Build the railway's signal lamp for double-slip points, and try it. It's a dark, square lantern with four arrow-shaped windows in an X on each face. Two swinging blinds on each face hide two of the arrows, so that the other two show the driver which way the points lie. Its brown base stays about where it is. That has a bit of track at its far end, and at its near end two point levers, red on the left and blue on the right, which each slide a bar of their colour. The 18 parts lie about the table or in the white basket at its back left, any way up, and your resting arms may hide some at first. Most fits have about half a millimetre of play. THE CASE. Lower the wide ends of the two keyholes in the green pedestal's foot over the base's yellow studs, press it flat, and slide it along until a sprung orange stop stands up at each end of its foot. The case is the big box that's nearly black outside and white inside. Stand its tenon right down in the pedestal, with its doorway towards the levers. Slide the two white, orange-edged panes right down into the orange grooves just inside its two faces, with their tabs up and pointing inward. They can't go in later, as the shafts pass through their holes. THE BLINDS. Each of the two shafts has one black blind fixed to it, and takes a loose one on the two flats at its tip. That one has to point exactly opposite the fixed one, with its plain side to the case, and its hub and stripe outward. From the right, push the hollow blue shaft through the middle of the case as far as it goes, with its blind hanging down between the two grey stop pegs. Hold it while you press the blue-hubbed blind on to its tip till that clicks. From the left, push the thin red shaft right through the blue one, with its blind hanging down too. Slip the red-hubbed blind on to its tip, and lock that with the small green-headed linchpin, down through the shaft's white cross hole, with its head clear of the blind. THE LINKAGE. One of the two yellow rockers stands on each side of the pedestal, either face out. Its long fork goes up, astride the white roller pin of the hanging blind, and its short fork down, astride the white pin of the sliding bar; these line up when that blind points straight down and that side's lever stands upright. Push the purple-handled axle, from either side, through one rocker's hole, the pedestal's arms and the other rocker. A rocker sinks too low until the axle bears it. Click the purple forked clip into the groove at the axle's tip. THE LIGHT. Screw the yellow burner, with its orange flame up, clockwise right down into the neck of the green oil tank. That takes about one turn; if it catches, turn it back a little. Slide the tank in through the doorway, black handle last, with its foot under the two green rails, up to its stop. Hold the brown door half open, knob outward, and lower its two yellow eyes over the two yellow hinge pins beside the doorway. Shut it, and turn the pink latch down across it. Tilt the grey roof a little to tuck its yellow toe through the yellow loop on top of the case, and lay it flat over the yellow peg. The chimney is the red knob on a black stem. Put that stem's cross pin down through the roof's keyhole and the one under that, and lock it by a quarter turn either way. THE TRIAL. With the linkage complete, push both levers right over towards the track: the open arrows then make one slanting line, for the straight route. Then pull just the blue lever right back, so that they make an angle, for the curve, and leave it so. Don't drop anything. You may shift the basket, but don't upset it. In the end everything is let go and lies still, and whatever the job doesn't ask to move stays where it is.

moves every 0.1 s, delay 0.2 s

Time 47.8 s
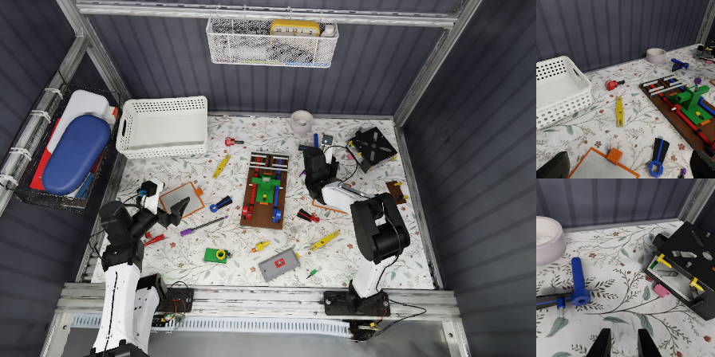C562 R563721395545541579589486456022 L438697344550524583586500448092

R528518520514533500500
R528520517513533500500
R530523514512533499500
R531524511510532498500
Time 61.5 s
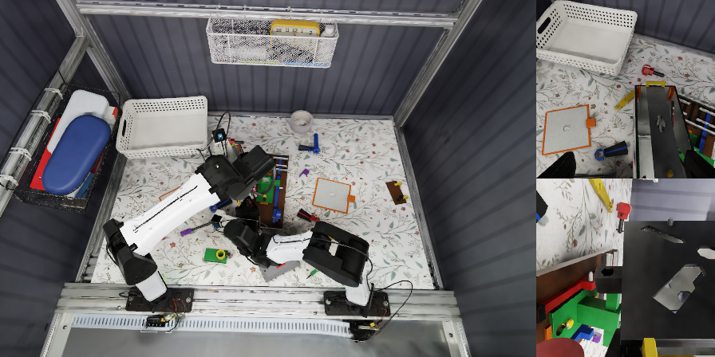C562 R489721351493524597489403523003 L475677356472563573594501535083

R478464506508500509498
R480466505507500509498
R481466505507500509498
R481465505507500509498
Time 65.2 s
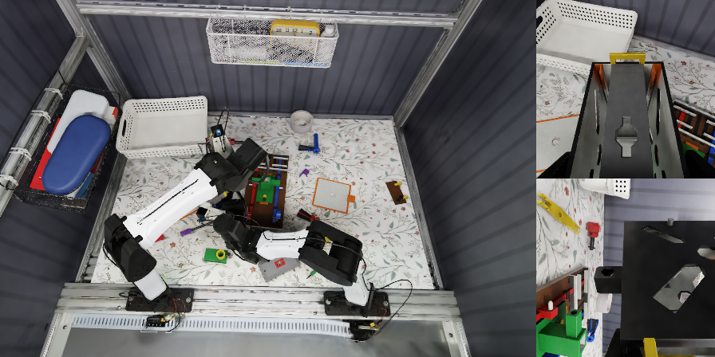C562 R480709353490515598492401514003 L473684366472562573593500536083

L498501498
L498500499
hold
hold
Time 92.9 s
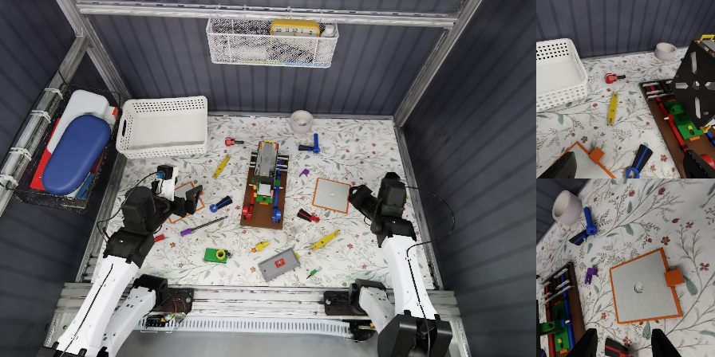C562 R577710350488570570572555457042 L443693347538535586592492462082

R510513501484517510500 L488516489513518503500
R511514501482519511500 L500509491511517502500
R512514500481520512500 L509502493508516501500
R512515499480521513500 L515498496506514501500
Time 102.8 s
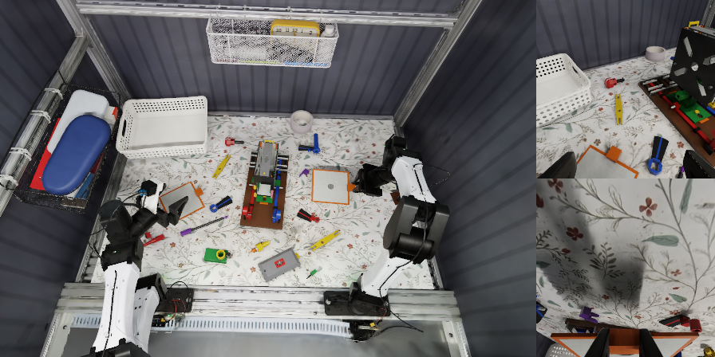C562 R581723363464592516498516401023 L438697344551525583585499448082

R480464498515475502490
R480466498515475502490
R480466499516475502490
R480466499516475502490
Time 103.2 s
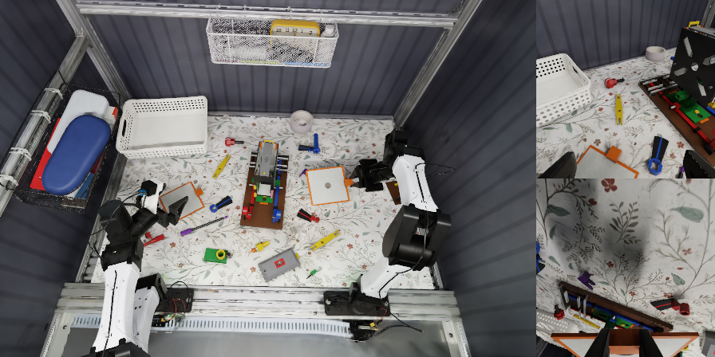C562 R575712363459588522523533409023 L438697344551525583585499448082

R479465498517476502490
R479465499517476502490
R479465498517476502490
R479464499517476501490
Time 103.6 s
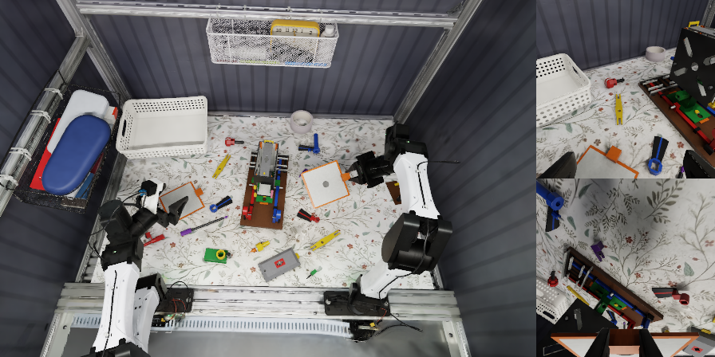C562 R570703363454585525540545420023 L438697344551525583585499448082

R479465499518476501490
R479465499518476501490
R480465498518476502490
R480464499519476502490
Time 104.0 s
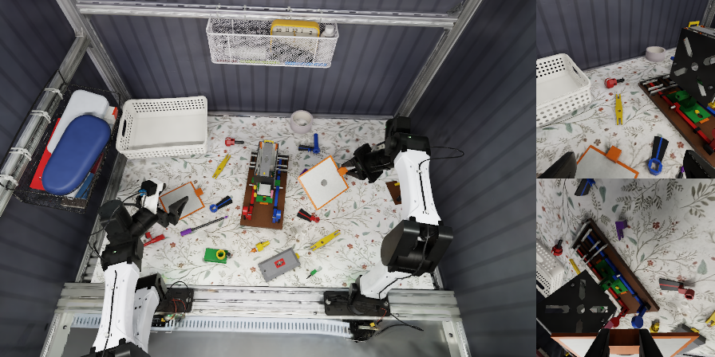C562 R565693364449581528556556440023 L438697344551525583585499448082

R479465498519476502490
R478466498519476502490
R478467499518476502490
R478468499518476502490
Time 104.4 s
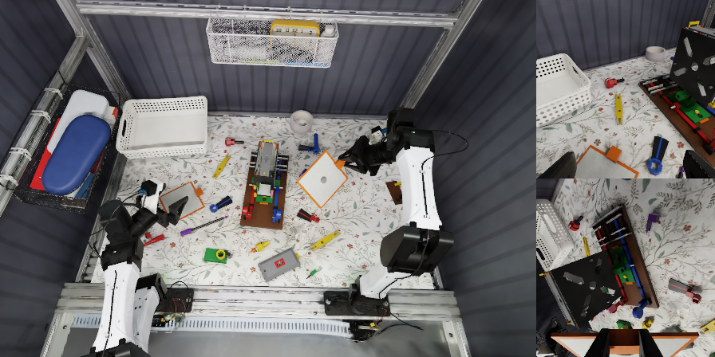C562 R560682364443576531567565465023 L438697344551525583585499448082

R477471501518477502490
R477477502516477502490
R476480503516477502490
R476480504516477503490
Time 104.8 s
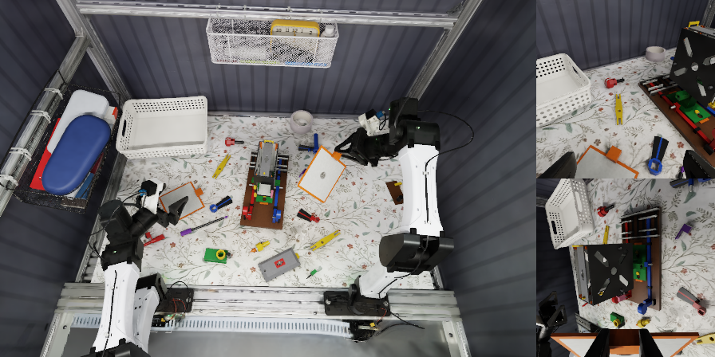C562 R554669364436569533573568498023 L438697344551525583585499448082

R474480503517478503490
R473479503517478503490
R471480504517478503490
R470480505518478503490
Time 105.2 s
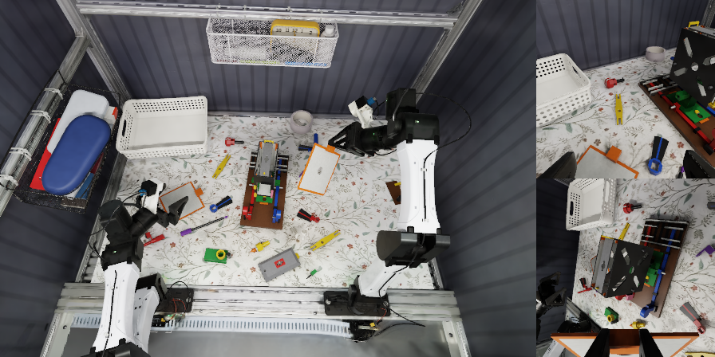C562 R548662364430564532572566523023 L438697344551525583585499448082

R469484505518479503490
R468486504518479503490
R467487505518479504490
R466488507519479504490
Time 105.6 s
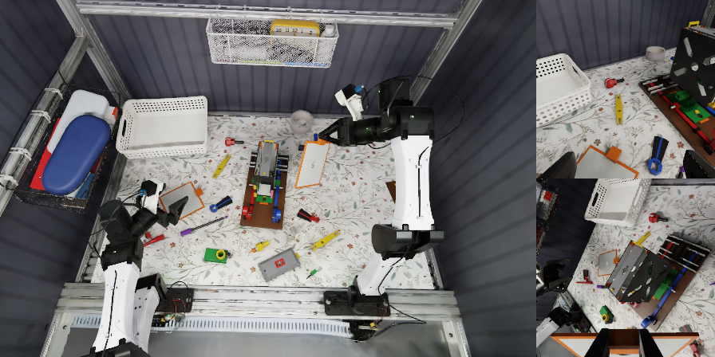C562 R539654365424558529564559549023 L438697344551525583585499448082

R465491508519480504490
R464493509520480504490
R462494510521480504490
R462494511523481505490
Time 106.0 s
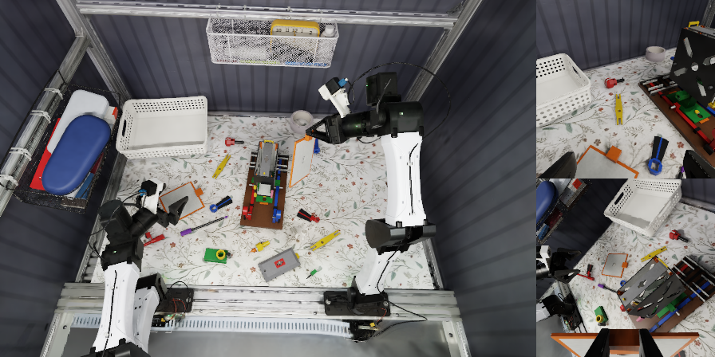C562 R529650365419553524552548571023 L438697344551525583585499448082

R461496512523481505490
R461498512523481506490
R461499513524481506490
R461500514524482506490
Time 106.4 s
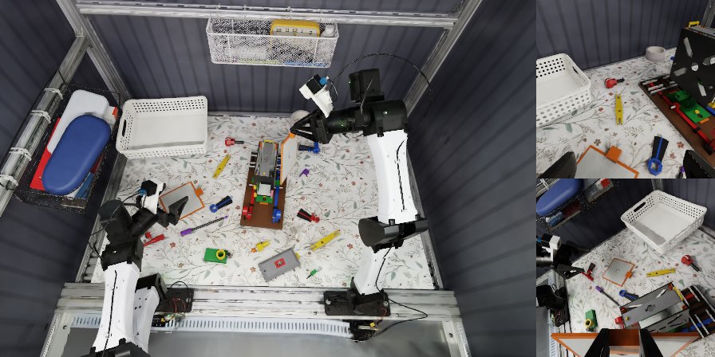C562 R519648365414547519537532587023 L438697344551525583585499448082

R471502513517487505490
R474503512516488505490
R476504512514489505490
R475504511514489505490
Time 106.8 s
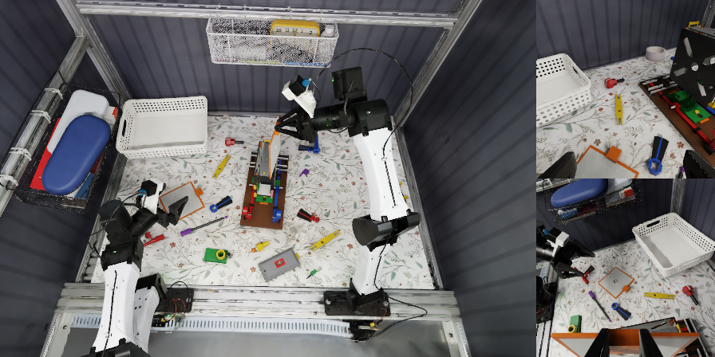C562 R510647367410540515522514597023 L438697344551525583585499448082

R478507511511490504490
R482510511507493503490
R485511510505495503490
R486510509504496503490
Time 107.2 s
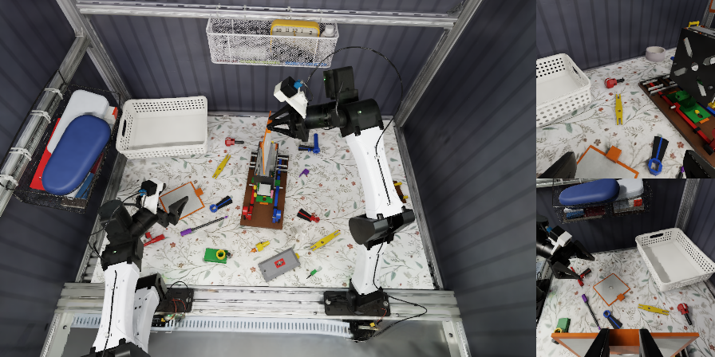C562 R505647368408538512515505599023 L438697344551525583585499448082

R487511507503496503490
R488506505505497503490
R488504504505497503490
R491499501505497503490
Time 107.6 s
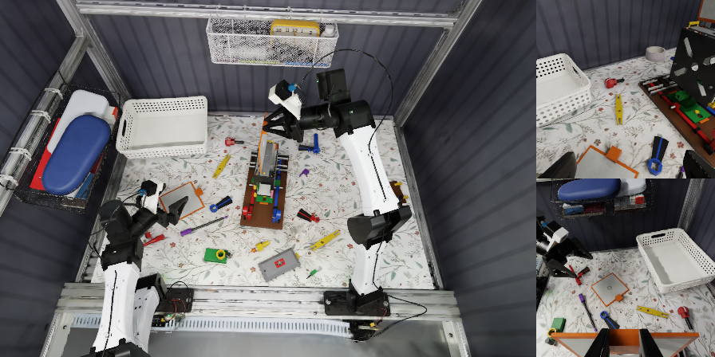C562 R502652370408538510513505599023 L438697344551525583585499448082

R494492500506498503490
R497492500505498503490
R497493500504499503490
R497493499504499503490
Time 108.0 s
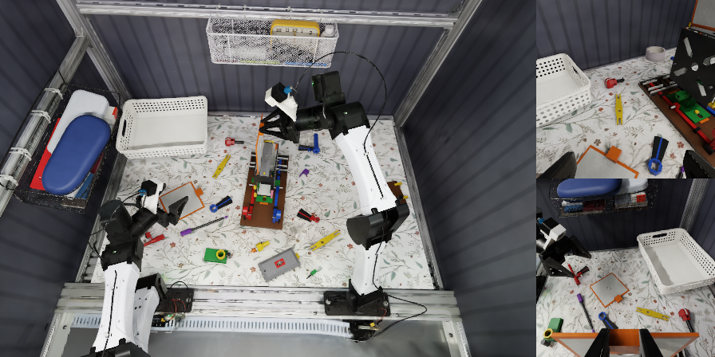C562 R501653370408538510512504599023 L438697344551525583585499448082

R497493499504499503490
R498493499503499502490
R498494499502499502490
R499497499
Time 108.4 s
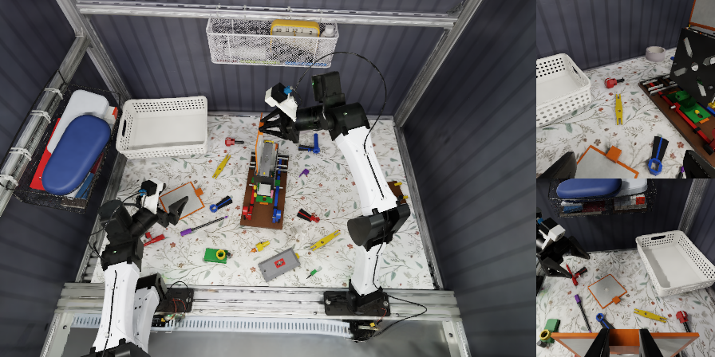C562 R500652370407536510511501599023 L438697344551525583585499448082

R499498499
hold
hold
hold
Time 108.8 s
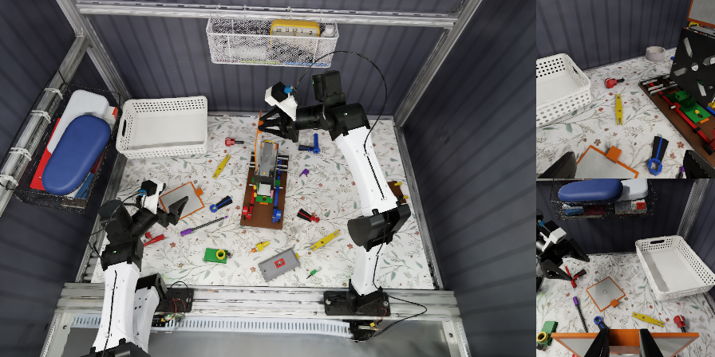C562 R500651370407535510511499599024 L438697344551525583585499448082

hold
hold
hold
hold
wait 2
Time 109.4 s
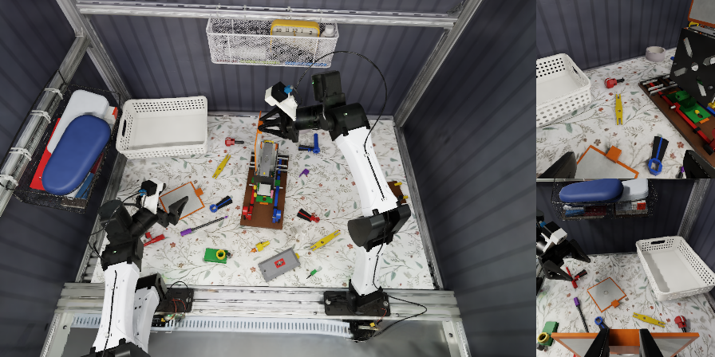C562 R500652370407535510511500599024 L438697344551525583585499448082

R500502500
R499503500
R499504500
R499504501
R499503501
R499502502
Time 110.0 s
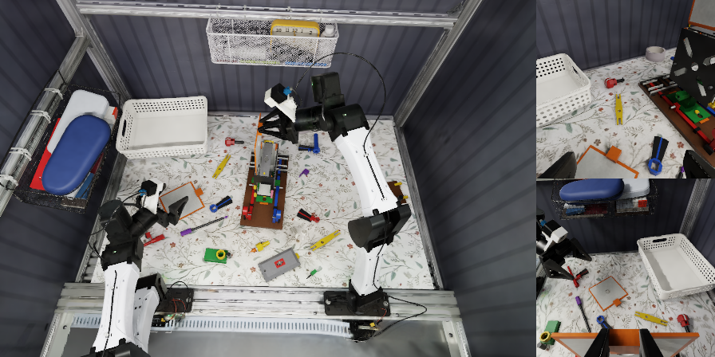C562 R500653370407535509511502599024 L438697344551525583585499448082

R499502502
R500502502
R500501502
R500499502
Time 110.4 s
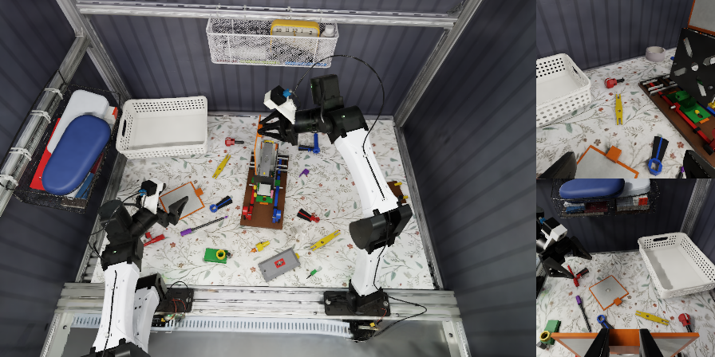C562 R500655370407535509511502599024 L438697344551525583585499448082

R500498503
R500498502
R500499502
R500499502
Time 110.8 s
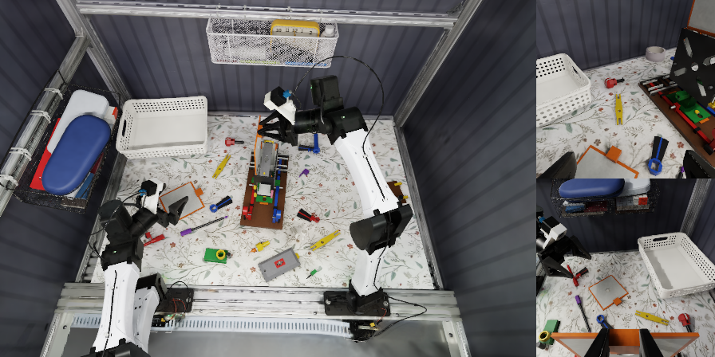C562 R500655370407535509511502599024 L438697344551525583585499448082

hold
hold
hold
hold
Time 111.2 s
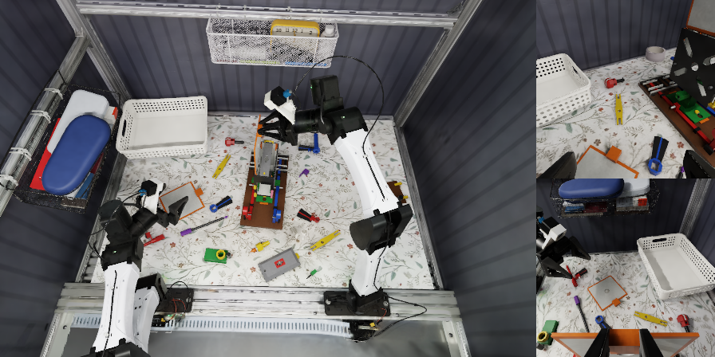C562 R500655370407535510511501599024 L438697344551525583585499448082

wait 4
R500502501
R500503501
R500505501
R500506500
R501508500
R501508500
R501505500
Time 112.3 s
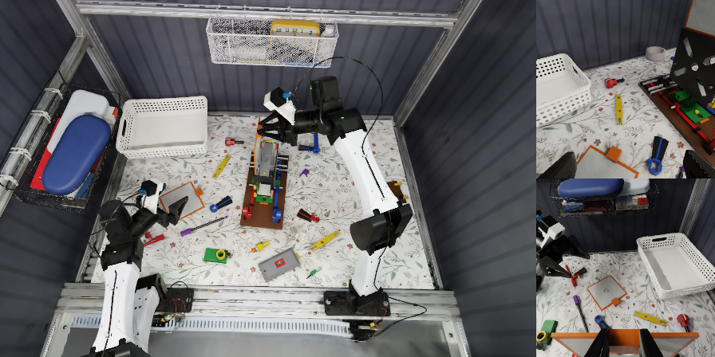C562 R500657370407535509511501599024 L438697344551525583585499448082

R501502500
hold
hold
hold
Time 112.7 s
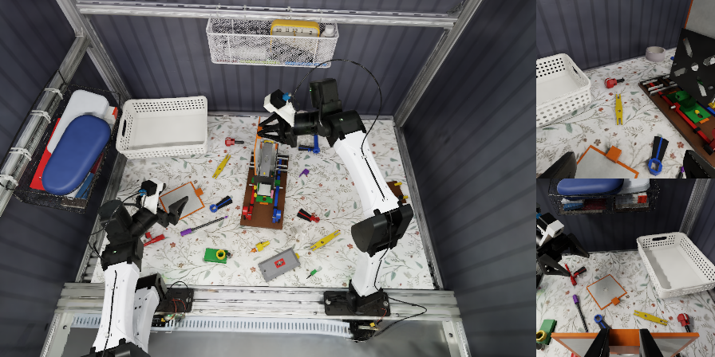C562 R499657370407535510511501599024 L438697344551525583585499448082

R501502500
hold
hold
hold
R501510500
